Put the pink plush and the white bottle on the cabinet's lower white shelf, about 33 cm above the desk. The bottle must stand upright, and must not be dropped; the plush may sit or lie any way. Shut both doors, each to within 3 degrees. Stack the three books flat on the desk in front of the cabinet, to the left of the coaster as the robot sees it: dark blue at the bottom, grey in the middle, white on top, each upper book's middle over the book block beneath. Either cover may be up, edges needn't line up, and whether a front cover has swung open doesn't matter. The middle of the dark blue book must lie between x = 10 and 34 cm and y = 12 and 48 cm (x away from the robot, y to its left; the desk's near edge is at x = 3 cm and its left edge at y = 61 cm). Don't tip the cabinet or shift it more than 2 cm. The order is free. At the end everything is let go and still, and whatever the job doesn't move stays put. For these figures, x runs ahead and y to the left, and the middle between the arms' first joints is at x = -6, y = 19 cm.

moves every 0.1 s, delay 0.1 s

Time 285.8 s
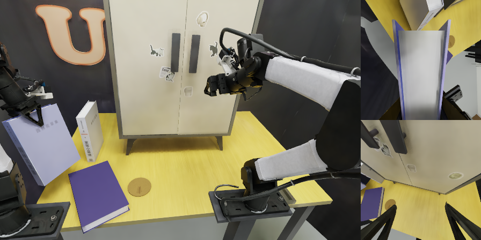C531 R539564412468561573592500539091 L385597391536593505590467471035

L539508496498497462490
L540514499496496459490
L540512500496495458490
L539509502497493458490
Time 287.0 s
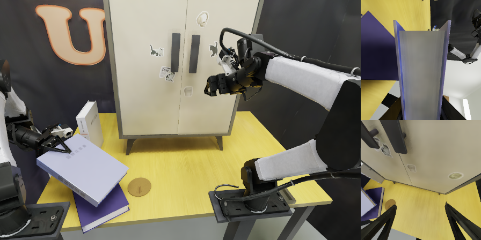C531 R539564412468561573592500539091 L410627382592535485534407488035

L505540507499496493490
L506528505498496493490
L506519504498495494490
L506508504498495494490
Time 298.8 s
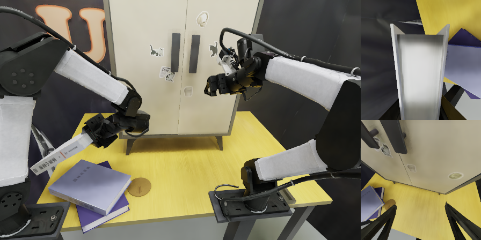C531 R539564412468561573592500539091 L428603382422555530552584482035

L525497492518513521490
L532514492517513516490
L538527493516513510490
L535538497515510504490
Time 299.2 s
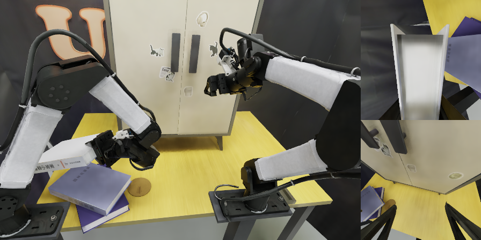C531 R539564412468561573592500539091 L435610374416536540532593483035

L529543498512508501490
L518539502510505500490
L510533504507505502490
L506520507506505502490
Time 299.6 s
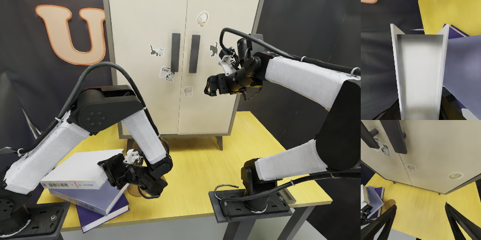C531 R539564412468561573592500539091 L441627371417534544533594489035

L506512508505506502490
L506505508504506501490
L507503508504505501490
L507501508503505500490
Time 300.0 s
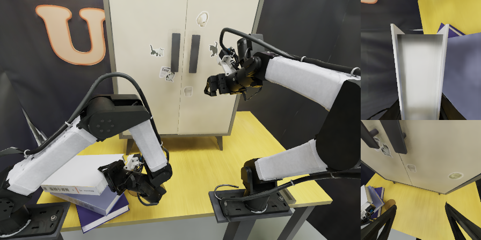C531 R539564412468561573592500539091 L441630371417532546531595490035

L507501508503505500490
L507500507503505500490
L507500507503505500490
L506500507503504500490
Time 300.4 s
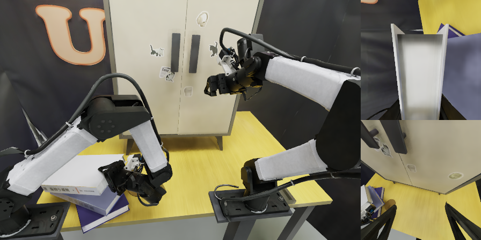C531 R539564412468561573592500539091 L441630372417531546530595490035

L506499507502504500490
L506498506502504500490
L505498504502503500490
L502498502
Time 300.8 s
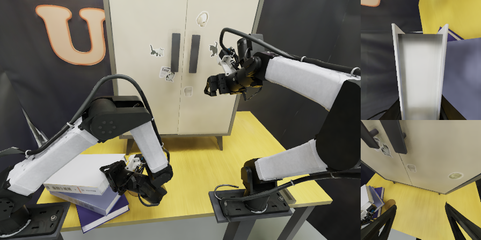C531 R539564412468561573592500539091 L442630373418531549531595491035

L500498501
L499498500
L499498500
L499498500
L499498500
L499498500
L498499500
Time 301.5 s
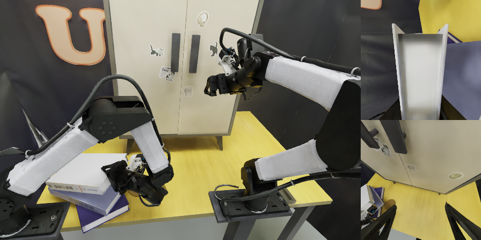C531 R539564412468561573592500539091 L443630373419531550531595492035

L498499499
L498499499
L498499499
L498501500498500496540
L497504500497500492540
L497506499495499486540
L496504498492497482519
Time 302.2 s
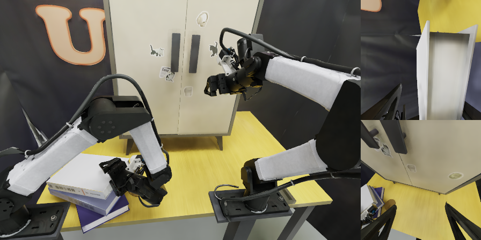C531 R539564412468561573592500539091 L443632374423534553535593491078

L497505497491496479513
L497506497490496479500
L497508496489497479500
L498509496488497479500
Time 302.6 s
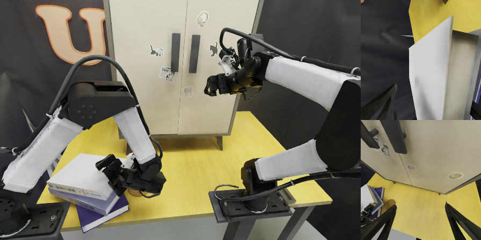C531 R539564412468561573592500539091 L442634374432552551553583486091

L505509494489498481500
L514509492490498484500
L523511490491498485500
L530511489492498484500
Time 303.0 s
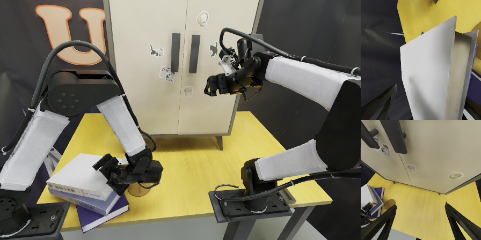C531 R539564412468561573592500539091 L442636373438563546562576481091

L538510490493498482500
L544510490494498480500
L540498492496497483500
L533486493497497487500
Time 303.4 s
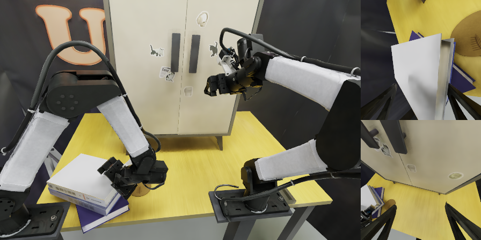C531 R539564412468561573592500539091 L450638370444571543569569477091

L527471496498497489500
L527463497499497488500
L525464497499497487500
L522470497498497488500
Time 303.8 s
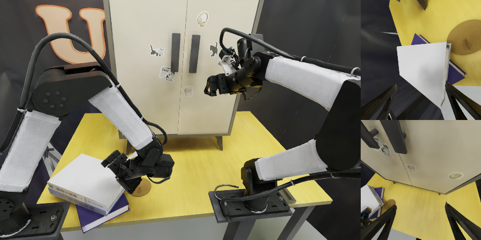C531 R539564412468561573592500539091 L454626370444570543569569477091

L518484496497496489500
L516495496497496489500
L514501495497497489500
L513502495497497490500
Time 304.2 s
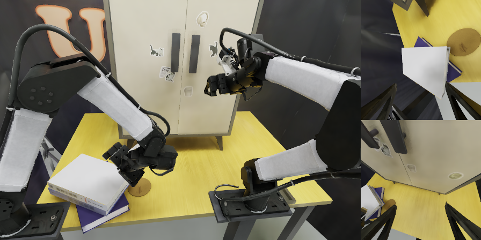C531 R539564412468561573592500539091 L455621370444571544569568478091

L513502495497497490500
L513502495496497490500
L512502495497497491500
L509502496497498494500
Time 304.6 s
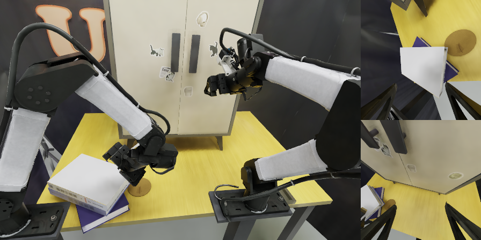C531 R539564412468561573592500539091 L457621369448574542573564478091

L505502497498499496500
L502502498
hold
hold
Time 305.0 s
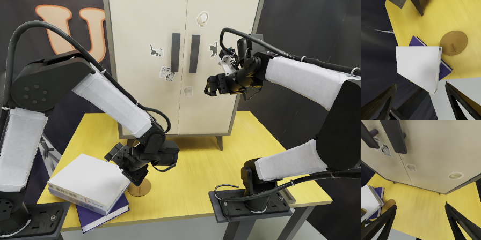C531 R539564412468561573592500539091 L458622369450577540576561478091

hold
hold
hold
hold
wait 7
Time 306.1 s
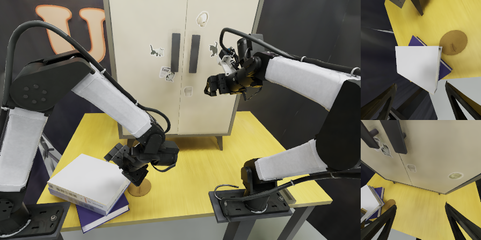C531 R539564412468561573592500539091 L458622368450577540576561478091

hold
hold
hold
hold
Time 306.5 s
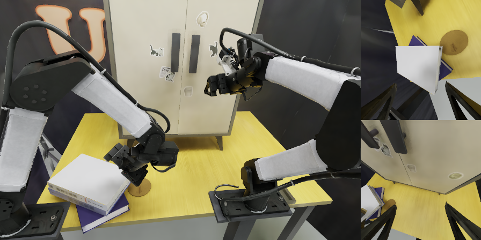C531 R539564412468561573592500539091 L458622368450577540576561478091

hold
hold
hold
hold
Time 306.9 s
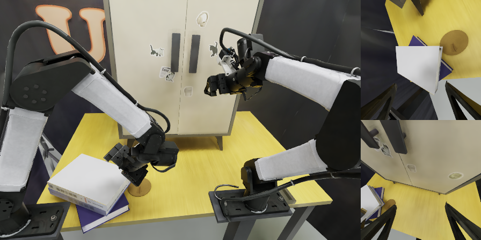C531 R539564412468561573592500539091 L458622368450577540576561478091

done
